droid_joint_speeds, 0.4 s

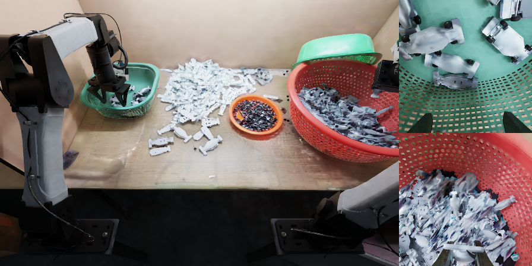R joints -34 95 83 -44 -4 -13, 359 -542 186, 49 -25 -83, -36 -93 7, 24. L joints -3 137 125 -89 -1 9, 417 292 70, -19 3 -98, -21 -98 1, 75. Camera -84 -11 549, 60 0 -80, 0 -100 0

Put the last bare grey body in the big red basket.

[-0.10, 0.40, 0.02, 0.11, 0.03, -0.02, 0.82, 0.00, 0.00, 0.00, 0.00, 0.00, 0.00, 0.20]
